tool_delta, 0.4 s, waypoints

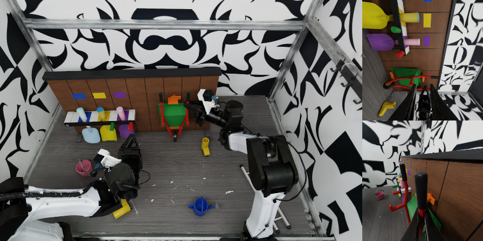R 35 618 581, -89 -6 45, 46 -9 89, 11. L -156 633 424, -7 0 100, -1 -100 0, 28. Camera 870, 1 78 63, 100 -2 0

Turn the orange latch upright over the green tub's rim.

R500519508499495510489 L500500500501500500501
